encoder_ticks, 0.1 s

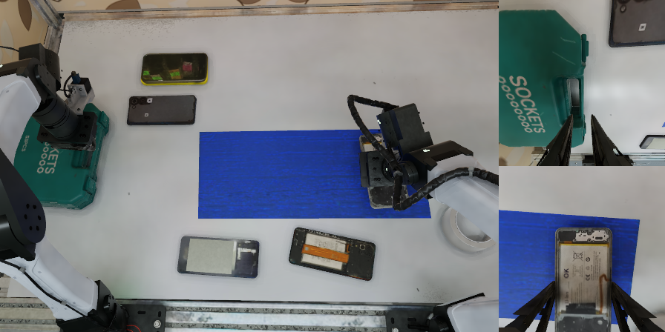R joints 18 89 47 -28 6 13, 310 -224 45, 36 0 -93, 7 -100 2, 76. L joints 13 110 84 -65 0 16, 345 393 83, 0 0 -100, -4 -100 0, 27. Camera -1 -5 847, 36 7 -93, 2 -100 -6
2253,3063,2585,1729,2121,2193,76,2201,3298,3006,1314,2045,2234,27

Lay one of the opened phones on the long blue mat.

2273,3044,2526,1815,2140,2251,66,2201,3298,3006,1314,2045,2234,26
